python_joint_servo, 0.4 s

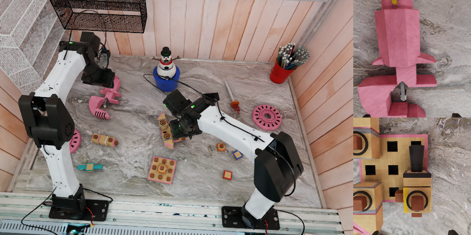R joints 45 100 79 -54 7 26, 281 -54 110, 26 9 -96, 31 -95 -1, 57. L joints -2 121 114 -69 2 7, 466 279 140, 25 -4 -97, -17 -99 0, 66. Camera -91 -30 853, 50 1 -86, 4 -100 2
right.servo_j([0.787, 1.743, 1.377, -0.950, 0.123, 0.455])
right.gripper.move(0.057)
left.servo_j([-0.035, 2.104, 1.994, -1.203, 0.038, 0.120])
left.gripper.move(0.066)

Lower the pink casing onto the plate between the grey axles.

right.servo_j([0.788, 1.743, 1.380, -0.952, 0.123, 0.456])
right.gripper.move(0.058)
left.servo_j([-0.017, 2.157, 1.955, -1.163, 0.046, 0.113])
left.gripper.move(0.065)
